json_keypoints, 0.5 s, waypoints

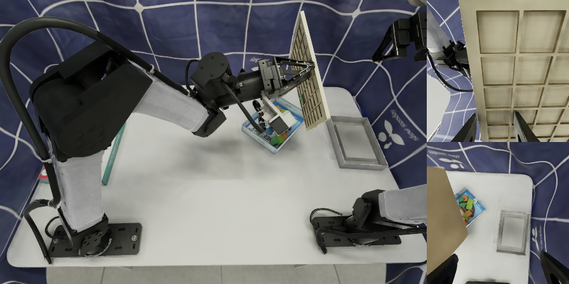R 280 -350 304, 46 3 -89, 3 -100 -1, 92. L 251 -150 288, 3 -95 31, 48 -26 -84, 39. Camera -105 57 571, 56 -4 -83, -4 -100 3
{"right": {"points": [224.4, -353.3, 410.5, 277.7, -294.3, 304.7, 281.5, -406.0, 303.3]}, "left": {"points": [248.2, -35.6, 251.0, 265.8, -157.3, 263.3, 237.2, -141.9, 313.0]}}

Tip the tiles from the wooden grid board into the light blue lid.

{"right": {"points": [224.4, -353.3, 410.7, 277.8, -294.2, 304.9, 281.6, -406.0, 303.5]}, "left": {"points": [257.6, -38.8, 267.6, 299.3, -147.6, 297.9, 296.0, -141.8, 316.7]}}
